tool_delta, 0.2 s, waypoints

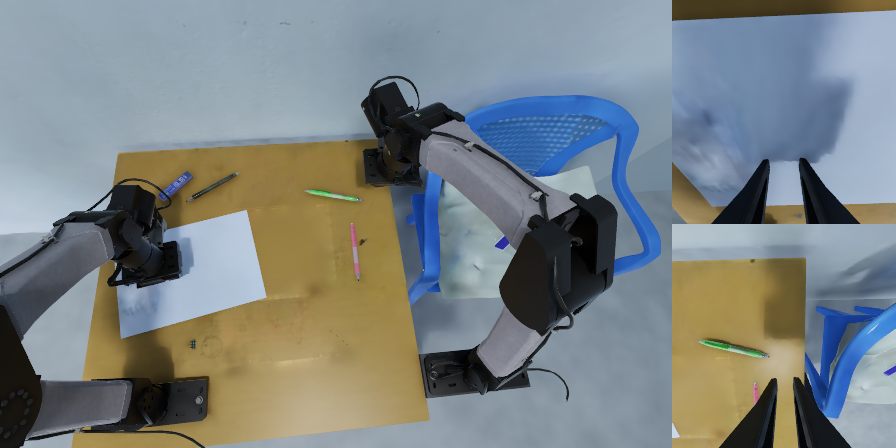R 128 624 351, -1 97 26, 100 -1 9, 19. L -317 717 158, 2 100 -4, 97 -1 26, 32. Camera 729, 4 93 36, 100 -5 0

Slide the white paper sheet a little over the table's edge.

R500500500500500500501 L502462498502503510499
